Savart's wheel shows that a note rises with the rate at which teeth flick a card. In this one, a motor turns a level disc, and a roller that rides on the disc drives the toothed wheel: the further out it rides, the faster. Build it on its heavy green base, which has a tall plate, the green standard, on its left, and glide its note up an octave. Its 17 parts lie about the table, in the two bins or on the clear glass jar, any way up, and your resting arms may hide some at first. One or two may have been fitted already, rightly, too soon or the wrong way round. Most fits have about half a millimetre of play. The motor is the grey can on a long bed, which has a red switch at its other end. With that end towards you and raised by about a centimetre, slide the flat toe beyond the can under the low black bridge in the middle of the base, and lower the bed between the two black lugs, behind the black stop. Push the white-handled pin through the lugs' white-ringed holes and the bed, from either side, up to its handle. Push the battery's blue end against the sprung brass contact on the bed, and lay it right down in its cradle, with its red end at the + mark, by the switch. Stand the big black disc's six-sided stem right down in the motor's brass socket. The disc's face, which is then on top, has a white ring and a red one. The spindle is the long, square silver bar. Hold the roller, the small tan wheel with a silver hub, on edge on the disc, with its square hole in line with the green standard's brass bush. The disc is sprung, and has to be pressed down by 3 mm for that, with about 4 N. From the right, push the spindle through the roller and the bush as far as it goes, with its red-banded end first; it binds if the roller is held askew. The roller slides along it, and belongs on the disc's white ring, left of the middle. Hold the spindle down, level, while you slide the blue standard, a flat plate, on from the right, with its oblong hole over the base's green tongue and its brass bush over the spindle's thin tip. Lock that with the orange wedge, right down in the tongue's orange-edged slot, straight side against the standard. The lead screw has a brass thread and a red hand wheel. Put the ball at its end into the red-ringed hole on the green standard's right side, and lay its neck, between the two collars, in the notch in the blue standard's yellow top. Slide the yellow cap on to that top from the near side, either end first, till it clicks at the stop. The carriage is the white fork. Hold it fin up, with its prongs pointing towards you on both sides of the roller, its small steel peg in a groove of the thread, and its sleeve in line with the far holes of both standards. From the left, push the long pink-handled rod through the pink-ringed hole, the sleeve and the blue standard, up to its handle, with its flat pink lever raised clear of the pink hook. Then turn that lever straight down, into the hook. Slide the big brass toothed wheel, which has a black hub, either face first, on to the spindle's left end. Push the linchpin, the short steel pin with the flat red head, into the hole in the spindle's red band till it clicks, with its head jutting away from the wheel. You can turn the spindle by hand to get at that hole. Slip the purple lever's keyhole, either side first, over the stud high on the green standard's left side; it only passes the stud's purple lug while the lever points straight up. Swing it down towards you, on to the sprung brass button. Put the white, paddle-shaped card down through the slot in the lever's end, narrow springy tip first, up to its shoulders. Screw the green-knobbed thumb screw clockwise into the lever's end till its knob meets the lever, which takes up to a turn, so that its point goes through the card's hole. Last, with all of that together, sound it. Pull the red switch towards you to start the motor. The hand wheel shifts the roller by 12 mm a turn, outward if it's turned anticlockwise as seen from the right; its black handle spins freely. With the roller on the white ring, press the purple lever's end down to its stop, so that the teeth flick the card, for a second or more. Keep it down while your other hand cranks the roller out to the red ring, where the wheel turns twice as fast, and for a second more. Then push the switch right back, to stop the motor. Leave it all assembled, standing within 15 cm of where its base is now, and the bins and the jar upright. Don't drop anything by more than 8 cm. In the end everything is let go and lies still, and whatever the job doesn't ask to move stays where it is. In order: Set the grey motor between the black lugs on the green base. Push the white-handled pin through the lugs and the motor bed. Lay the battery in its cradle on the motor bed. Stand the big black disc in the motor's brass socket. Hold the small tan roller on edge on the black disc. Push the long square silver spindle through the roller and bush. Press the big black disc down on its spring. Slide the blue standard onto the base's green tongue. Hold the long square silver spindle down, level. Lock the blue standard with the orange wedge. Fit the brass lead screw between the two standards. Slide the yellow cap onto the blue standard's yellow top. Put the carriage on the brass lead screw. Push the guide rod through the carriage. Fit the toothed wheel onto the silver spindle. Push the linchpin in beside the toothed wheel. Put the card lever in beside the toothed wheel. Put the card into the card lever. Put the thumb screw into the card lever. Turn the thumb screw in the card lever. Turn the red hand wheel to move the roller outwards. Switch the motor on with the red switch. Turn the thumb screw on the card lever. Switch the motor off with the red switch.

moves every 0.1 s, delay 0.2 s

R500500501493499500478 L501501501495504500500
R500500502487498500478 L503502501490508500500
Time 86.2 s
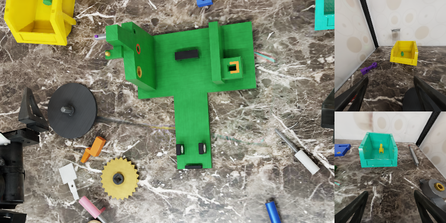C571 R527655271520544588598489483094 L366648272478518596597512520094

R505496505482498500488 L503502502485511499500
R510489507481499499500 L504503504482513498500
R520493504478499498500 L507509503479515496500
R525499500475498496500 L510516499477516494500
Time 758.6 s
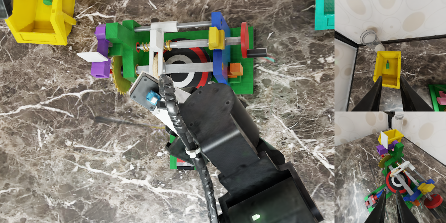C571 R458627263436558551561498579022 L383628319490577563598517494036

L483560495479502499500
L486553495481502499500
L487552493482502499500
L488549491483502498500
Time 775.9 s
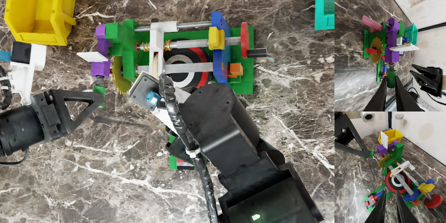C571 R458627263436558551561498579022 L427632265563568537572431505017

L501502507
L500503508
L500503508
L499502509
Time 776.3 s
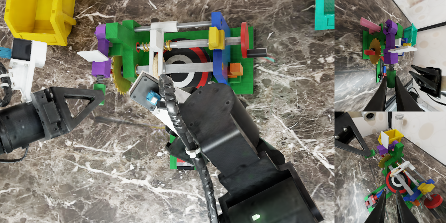C571 R458627263436558551561498579022 L428632266563568536572431505017

L499502507
L498502505
L498502504
L498502503
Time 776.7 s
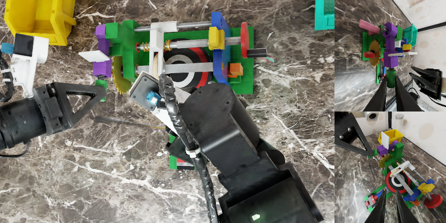C571 R458627263436558551561498579022 L428632268564568536572431504017

L498502503
L498502504
L498502503
L498502503
L499501503
L499501503
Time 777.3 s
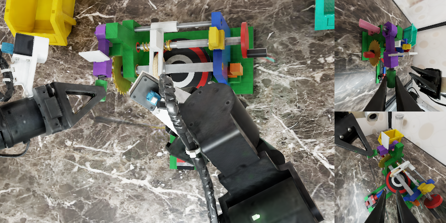C571 R458627263436558551561498579022 L428632268564568536571430504017

L499501503
L498501503
L499501503
L499501503
L499501503
L499501503
L499500503
L499500503
L499500503
L499500503
L499500503
L499500503
L499500503
L499500503
L498500504500499507490
L497501506500499514490
L497501506500500520490
L496502506502500524490
L495503507504500525490
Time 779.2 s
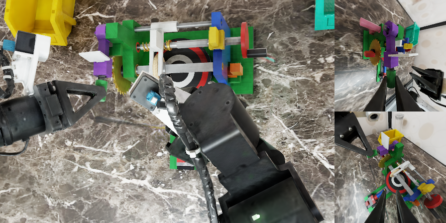C571 R458627263436558551561498579022 L428632268561572533575434506017

L494503507505501526490
L494503507505501526490
L494503507504501526490
L494502507504501525490
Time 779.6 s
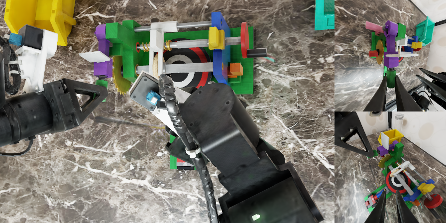C571 R458627263436558551561498579022 L428632268541586531589455504017

L495501506504502525490
L495501506504502525490
L495502506504502525490
L494502506504502525490
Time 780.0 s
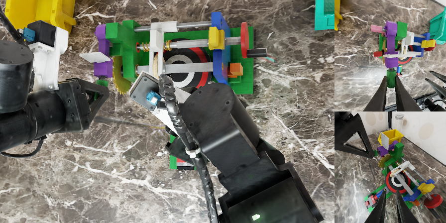C571 R458627263436558551561498579022 L427632268524592531597475502017

L494502506503502525490
L494501506503501518490
L494500506504501512490
L495499506504500506490
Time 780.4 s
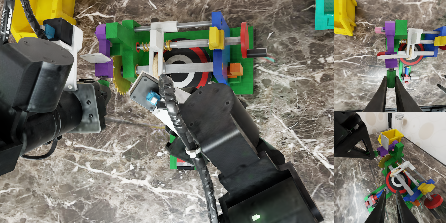C571 R458627263436558551561498579022 L427632268503595531600497498017

L495498506504500504490
L495498506504499504490
L496498506504499503490
L496498506504499503490
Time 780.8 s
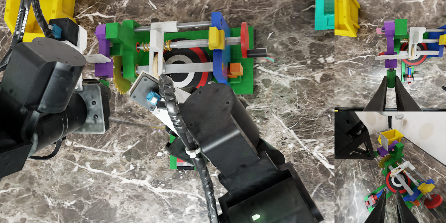C571 R458627263436558551561498579022 L427632268499595531600502497017

L497499506503499502490
L498499506503499501490
L498499505503499501490
L498499505503499501490
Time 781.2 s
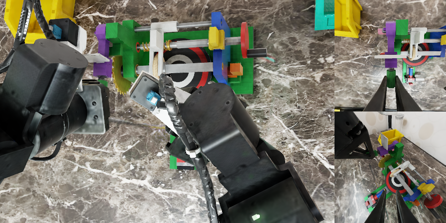C571 R458627263436558551561498579022 L426632268497595532600504497017

L498499506
L498499506
L498499505
L498499505
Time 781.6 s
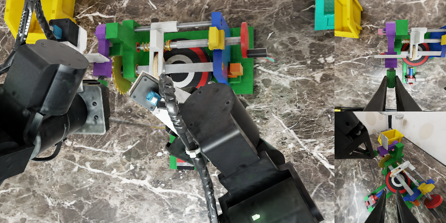C571 R458627263436558551561498579022 L426632268496594533600505496017

L498499505
L498499505
L498499505
L498499506
L498499506
L498499505
L498499505
L498498505506499506490
L498497505510499512490
L498497505509499511490
L498499505506499507490
L498500504503498502490
L498500504503498500490
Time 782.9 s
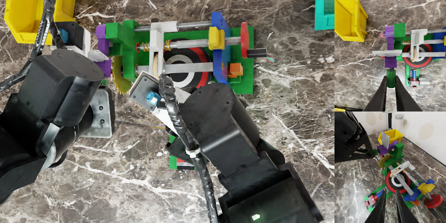C571 R458627263436558551561498579022 L426631268488591539599515495017

L499500504503498500490
L499500504503498500490
L499500504502498499490
L499499504502498499490
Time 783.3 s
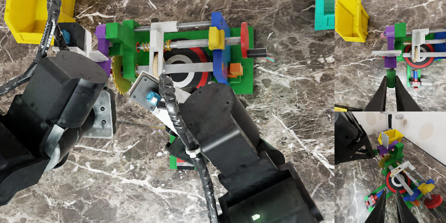C571 R458627263436558551561498579022 L426631268487591540599516495017

L499499504502498499490
L499499504502498499490
L499499504502498499490
L499499504
L499499504
L499499504
L499499504
L499499504
L499499504
L499499504
L499500502501499499490
L499500500500500500490
L499500500500500500522
L499500500500500500522
L499500500500500500519
L499505488494502500500
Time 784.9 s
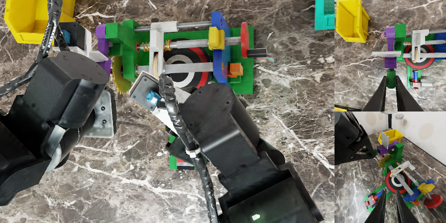C571 R458627263436558551561498579022 L426630272486588545599516498037

L501507482491503501500
L501507482491503501500
L500507483491503500500
L500505486493502500500
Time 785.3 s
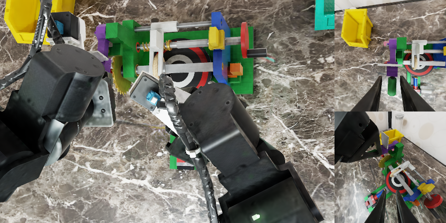C571 R458627263436558551561498579022 L426630273486588546599516499038

L500503490495501500500
L500501494
L501500497
hold
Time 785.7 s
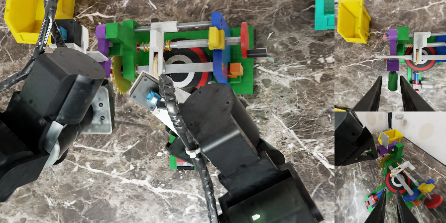C571 R458627263436558551561498579022 L425632269486591540599517497038

L501498501
L501498502
L501498502
L500498502
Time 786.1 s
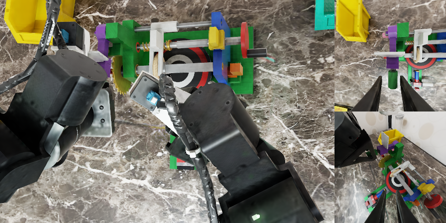C571 R458627263436558551561498579022 L425632269486591539599517496038

L500498502
L501498502
L501498502
L500499502
L500498502
L500498502
L500499502
L501499502
hold
R511500503 L501493490
R522501506 L501487478
R531501508 L500479469
R534502505 L495470464
R521501498 L490474472507497497500
R509499493500497500500 L488482482512495494500
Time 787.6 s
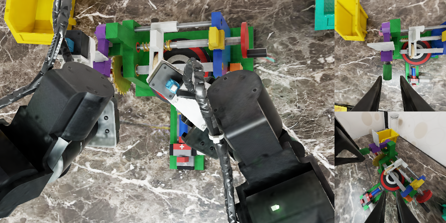C571 R466628267438557553564498577022 L428628263488591540599516494038

R500499491500496500500 L488491490517492492500
R499499491500497500500 L493494499520491491500
R499500492 L497495505522489490500
R500500492 L498493508523488489500
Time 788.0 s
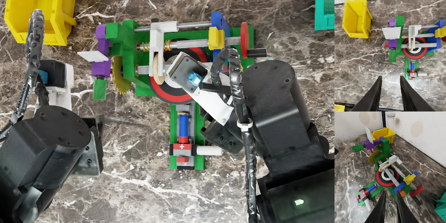C571 R469628268438557553564498577022 L425625257491587548599512498038

R500499494 L498492509522486488500
R499499496 L497490509522486487500
R499500498 L498489508522485485500
L497490506521485485500
